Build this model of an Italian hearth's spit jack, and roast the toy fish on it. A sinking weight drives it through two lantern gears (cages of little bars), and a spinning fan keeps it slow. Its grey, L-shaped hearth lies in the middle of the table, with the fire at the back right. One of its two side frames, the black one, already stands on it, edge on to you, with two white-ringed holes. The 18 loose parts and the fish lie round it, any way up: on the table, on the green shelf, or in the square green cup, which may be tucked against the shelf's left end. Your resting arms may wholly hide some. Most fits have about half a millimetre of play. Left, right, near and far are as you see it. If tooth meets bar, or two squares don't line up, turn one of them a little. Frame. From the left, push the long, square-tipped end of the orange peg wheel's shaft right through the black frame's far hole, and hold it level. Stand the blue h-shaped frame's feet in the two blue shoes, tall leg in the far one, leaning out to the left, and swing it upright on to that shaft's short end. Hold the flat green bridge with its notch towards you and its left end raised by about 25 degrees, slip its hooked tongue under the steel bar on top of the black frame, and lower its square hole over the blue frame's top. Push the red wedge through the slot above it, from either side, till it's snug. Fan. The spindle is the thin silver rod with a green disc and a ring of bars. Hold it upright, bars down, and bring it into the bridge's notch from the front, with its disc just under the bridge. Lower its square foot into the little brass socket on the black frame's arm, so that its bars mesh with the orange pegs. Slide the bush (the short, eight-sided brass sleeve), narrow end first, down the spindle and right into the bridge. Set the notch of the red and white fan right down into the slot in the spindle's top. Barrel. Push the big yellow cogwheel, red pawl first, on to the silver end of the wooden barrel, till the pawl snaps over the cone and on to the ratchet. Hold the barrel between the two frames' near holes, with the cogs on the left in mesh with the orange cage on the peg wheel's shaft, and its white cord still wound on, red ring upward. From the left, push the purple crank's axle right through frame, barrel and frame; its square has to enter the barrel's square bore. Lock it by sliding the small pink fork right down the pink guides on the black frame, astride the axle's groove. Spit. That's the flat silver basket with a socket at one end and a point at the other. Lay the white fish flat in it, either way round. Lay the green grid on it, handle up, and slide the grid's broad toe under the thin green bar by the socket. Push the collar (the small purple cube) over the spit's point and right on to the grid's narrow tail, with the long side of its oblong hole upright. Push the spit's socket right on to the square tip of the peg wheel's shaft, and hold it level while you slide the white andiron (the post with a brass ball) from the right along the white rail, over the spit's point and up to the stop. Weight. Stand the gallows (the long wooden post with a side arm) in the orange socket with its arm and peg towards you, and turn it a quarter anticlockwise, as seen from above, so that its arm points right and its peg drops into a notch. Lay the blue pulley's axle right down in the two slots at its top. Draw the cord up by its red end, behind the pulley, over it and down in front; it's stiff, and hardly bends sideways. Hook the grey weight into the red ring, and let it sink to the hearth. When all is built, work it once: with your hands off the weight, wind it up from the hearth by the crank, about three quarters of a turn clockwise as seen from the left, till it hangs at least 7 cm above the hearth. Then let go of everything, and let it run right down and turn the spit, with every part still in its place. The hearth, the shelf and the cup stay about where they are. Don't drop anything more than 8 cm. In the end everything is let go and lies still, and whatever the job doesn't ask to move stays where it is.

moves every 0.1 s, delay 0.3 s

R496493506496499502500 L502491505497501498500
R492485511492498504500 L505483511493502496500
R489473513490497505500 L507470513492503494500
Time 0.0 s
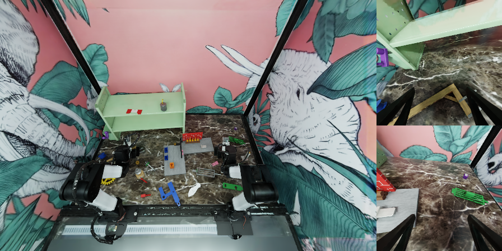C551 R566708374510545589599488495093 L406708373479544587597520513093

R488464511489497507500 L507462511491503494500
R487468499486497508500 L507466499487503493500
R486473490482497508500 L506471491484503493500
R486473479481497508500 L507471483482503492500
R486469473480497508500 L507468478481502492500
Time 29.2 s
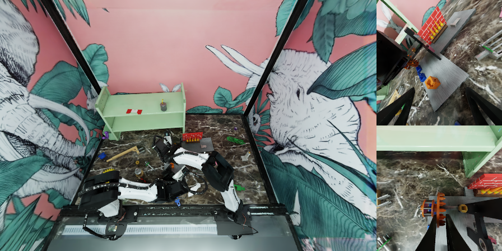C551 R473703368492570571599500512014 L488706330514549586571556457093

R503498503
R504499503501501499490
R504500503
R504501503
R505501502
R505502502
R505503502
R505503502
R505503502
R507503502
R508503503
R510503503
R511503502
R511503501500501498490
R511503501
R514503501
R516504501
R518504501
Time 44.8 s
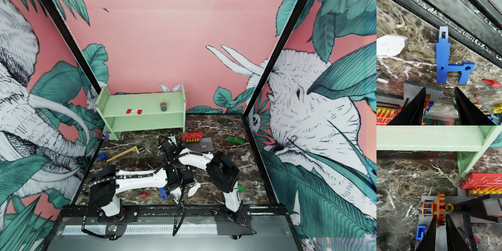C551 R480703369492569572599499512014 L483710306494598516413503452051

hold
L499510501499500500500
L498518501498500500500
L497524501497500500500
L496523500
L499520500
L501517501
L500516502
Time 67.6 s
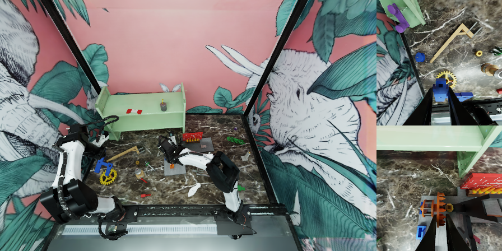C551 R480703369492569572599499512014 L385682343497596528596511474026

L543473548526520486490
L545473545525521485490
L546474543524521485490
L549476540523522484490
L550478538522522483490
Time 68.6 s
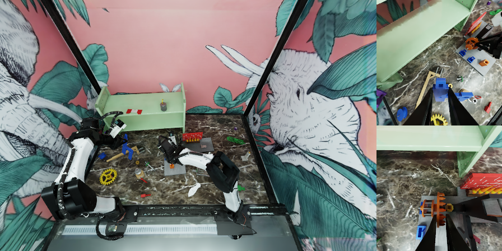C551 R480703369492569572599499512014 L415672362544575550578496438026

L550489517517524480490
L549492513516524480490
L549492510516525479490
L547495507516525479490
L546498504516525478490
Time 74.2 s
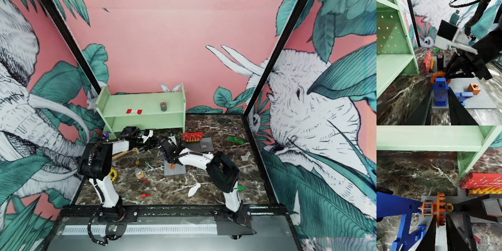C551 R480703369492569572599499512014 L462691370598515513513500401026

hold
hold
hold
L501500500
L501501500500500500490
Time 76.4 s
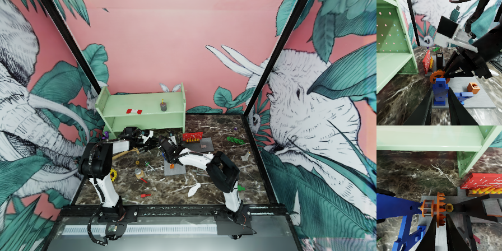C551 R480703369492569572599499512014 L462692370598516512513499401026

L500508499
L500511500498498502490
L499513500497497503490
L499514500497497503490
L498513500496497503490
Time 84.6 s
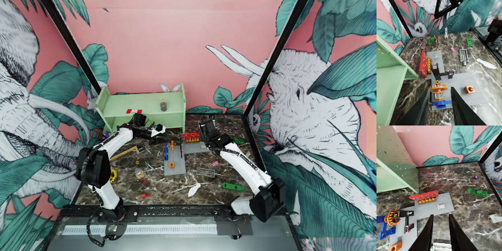C551 R534665370508566574599502488026 L475677367588546507502511401037

R527507485493496500500 L536469493507502499500
R526507483493496500500 L538470493507501498500
R526507482493496501500 L539471494507501498500
R523507481494496501500 L539476494506501497500
R523507479494496501500 L540480494505501497500
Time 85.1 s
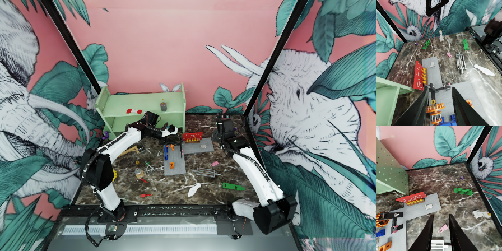C551 R552660367513566574598501482026 L491672362586551503495514401041

R521507478494496501500 L541486494504501497500
R520507478495496501500 L542491495502500498500
R518508476495496501500 L542496493501500498500
R517509474495496501500 L542497493501500498500
R515508474495496501500 L541496493502500497500
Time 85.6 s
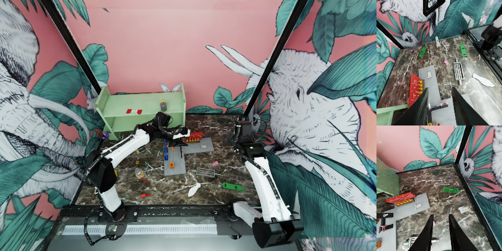C551 R568655359519565574597500476026 L506667355585553500490517402041

R512508472496496501500 L541498492502500497505
R510509470496496501500 L541500491501499497505
R508510470496496501500 L540501491501499497500
R500512482495494502500 L540503490501499497500
R492515496494492504500 L540504490501499497500
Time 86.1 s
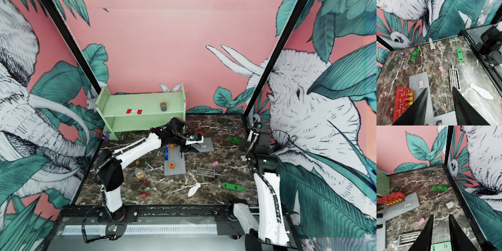C551 R582652346526562574595497468026 L521671347582557496487513402044

R487516505494491505500 L539504490501499497500
R487517509494492505500 L538506489500499497500
R488516509495493505500 L537508488500499497500
R489515509495493505500 L536508489500499496500
R491513507496494504500 L536510488500499496500
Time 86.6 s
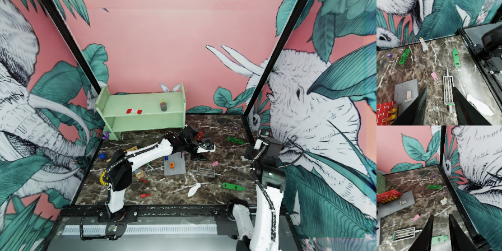C551 R585650337530560575594495467026 L535679338579561493485508401045

R493508505497496503500 L536511487500499496500
R495502502 L535511487501500497500
R498499500 L534512486501500497500
L533514486500499497505
R501498499 L532515486500499497500
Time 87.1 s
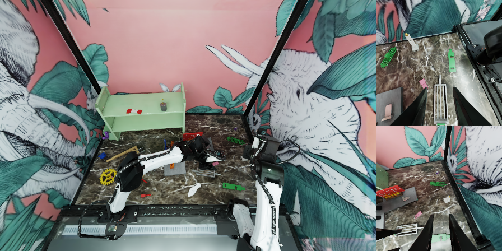C551 R583654339523564573596497472026 L546689328575565490484503401045

R501498500 L531517486500499497500
R501498500 L531518487500499496500
R502497500 L529516488500499496500
R502498500 L525508495501499495500
R502498500 L524503498501499494500
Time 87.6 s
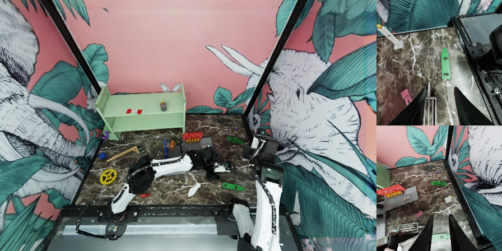C551 R582654340522565573596498473026 L554701319570570488483500401050

R501498500 L523500500501499493500
R501498500 L523500501501499493500
R501498500 L521502500501500494500
R501498500 L519501500501500494500
R501498500 L518499501501500494500
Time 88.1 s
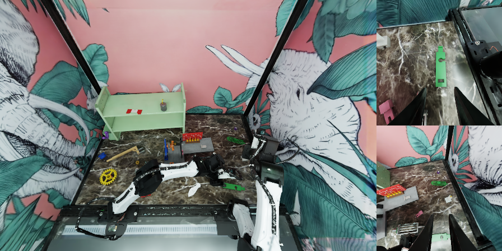C551 R582654340522565573596498473026 L559709314568572487484498401050

R500498500 L517497501501500493500
R500498500 L517496501501500493500
L517496501501500493500
L517497501501501493500
L516494503502501493500
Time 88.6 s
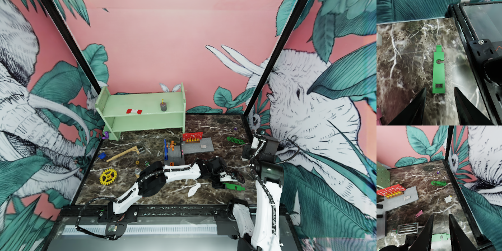C551 R582654340522565573596498473026 L562713312567573487485497401050

L514492504502501493500
L513490505502500493500
L513490505501501493500
L513490504501501493500
L513490504501501493500
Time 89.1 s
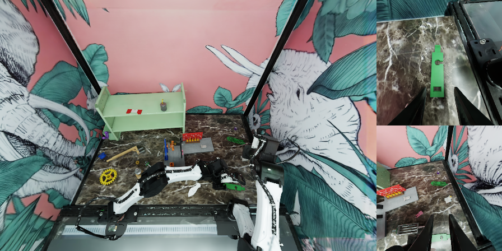C551 R582654340522565573596498473026 L563715311567573487485497401050

L510492503501501494500
L507495502500501496500
L504497501
L502498501
hold
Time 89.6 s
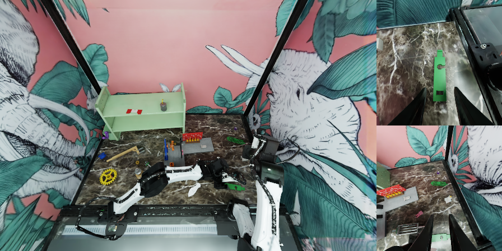C551 R582654340522565573596498473026 L566713312570571489485499401050

hold
hold
hold
L507506498
L514511497500500499500
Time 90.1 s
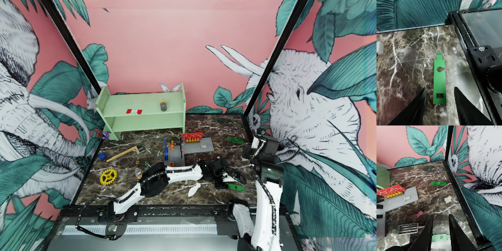C551 R582654340522565573596498473026 L567712311571569487484499401050

L513512497
L511514496
L511510494
L512506494
L508506495
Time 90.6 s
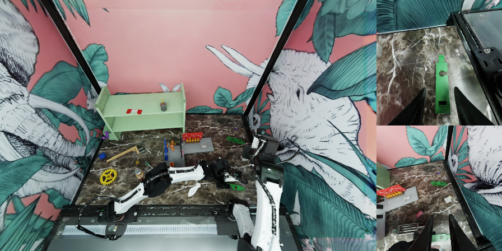C551 R582654340522565573596498473026 L570715312572569487484499401050

L505507496
L505508497
L505509498
L504510497
L502510496500499503500
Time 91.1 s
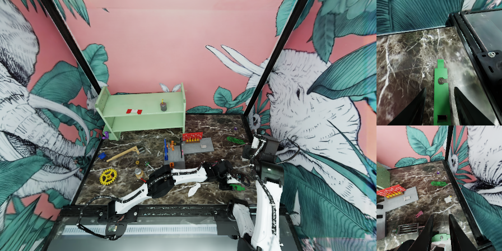C551 R582654340522565573596498473026 L575717311573567487483499401050

L499508497500499503500
L498506497500499503500
L497504498500499503500
L497504498500498503500
L497505498500498503500
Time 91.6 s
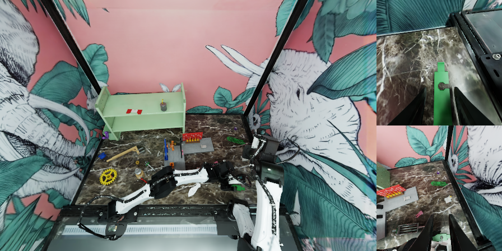C551 R582654340522565573596498473026 L577719311573567486482499402050

L497505498500499503500
L497505499
L498504500
L499502501
hold
hold
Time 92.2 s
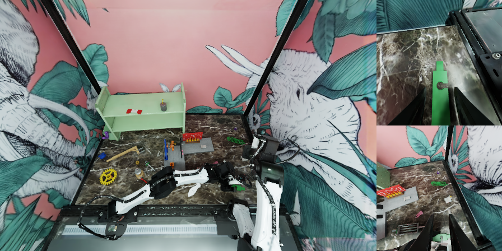C551 R582654340522565573596498473026 L576720310572568487483499401050

hold
hold
L500499500500500499460
L500500500500500500460
L500500500500500500469
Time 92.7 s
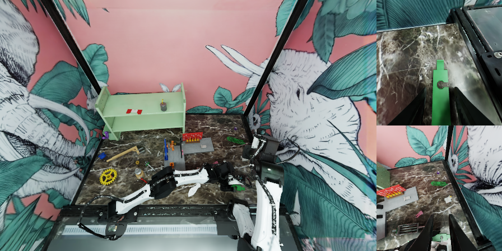C551 R582654340522565573596498473026 L576720310571569487484499401050

L500500500500500500472
L500500500500500500472
L500499500500500500472
L500488500
L499477500
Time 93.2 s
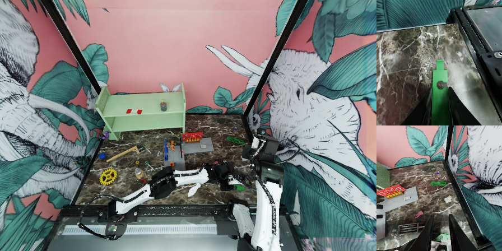C551 R582654340522565573596498473026 L576720310571569487484499401029

L499466500
L499458500
L499462500
L499468500
L499473500
L500473500501500496490
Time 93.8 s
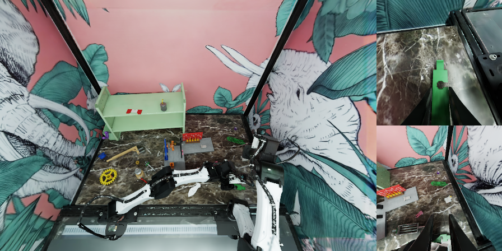C551 R582654340522565573596498473026 L576717310570570487484498401029

L502471501502500495490
L502472501502500495490
L502478501501500496490
L500490500
L499503499
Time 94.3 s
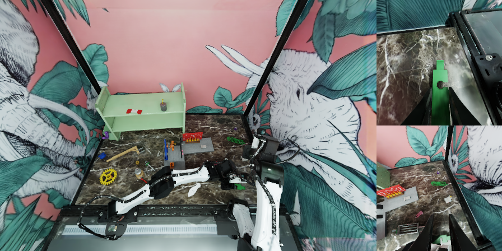C551 R582654340522565573596498473026 L575714310570570487484498401029

L499509499
L499508499
L500506500
L500506499
L501504500
